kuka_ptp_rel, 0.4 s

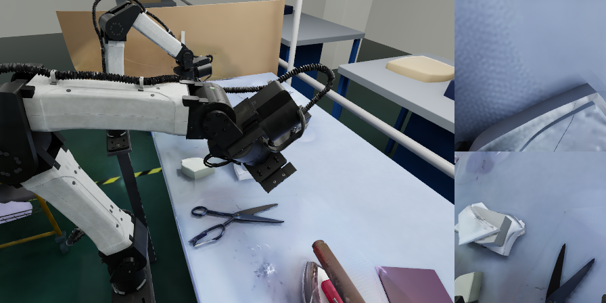R joints -9 70 61 -45 -35 -5, 319 -252 215, 56 49 -66, 28 -87 -41, 94. L joints 12 101 58 -42 -5 -44, 302 380 14, 7 11 -99, 84 -55 0, 89. Camera 81 -664 570, 28 76 -59, 94 -34 0

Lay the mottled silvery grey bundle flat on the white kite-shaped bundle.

R: GRIP(94.0)
L: PTP_REL {A1 0.10, A2 0.12, A3 0.27, A4 -0.07, A5 0.19, A6 0.27}
L: GRIP(78.3)
